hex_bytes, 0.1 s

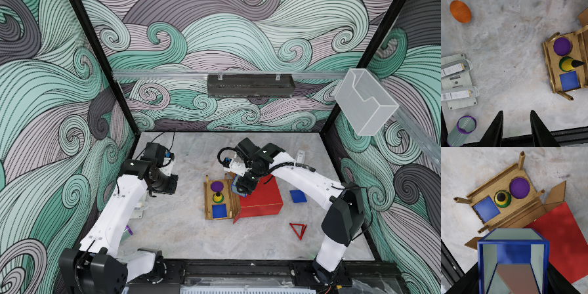R 92 706 409, -25 95 16, 46 -3 89, 64. L -198 683 382, 5 94 34, 99 0 -15, 34. Camera 884, 0 76 65, 100 0 0

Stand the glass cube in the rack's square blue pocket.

89D78283D84E82D6E96F5800800800800800800A19
